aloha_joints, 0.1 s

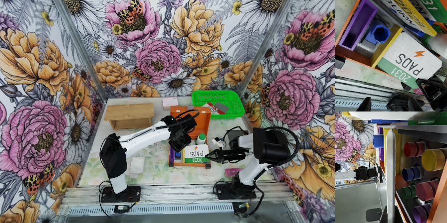R joints -12 98 30 -49 -71 -29, 176 -178 71, 6 95 -29, -1 -29 -96, 5. L joints -58 100 90 -64 6 -92, 192 -27 172, 6 -27 -96, 54 -80 26, 45. Camera -155 65 881, 65 -2 -76, -2 -100 0
[-1.008, 1.750, 1.568, -1.121, 0.098, -1.598, 0.47, -0.215, 1.716, 0.524, -0.861, -1.243, -0.508, 0.05]

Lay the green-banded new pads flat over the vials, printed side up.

[-1.008, 1.750, 1.568, -1.121, 0.098, -1.598, 0.48, -0.203, 1.728, 0.495, -0.765, -1.252, -0.464, 0.00]
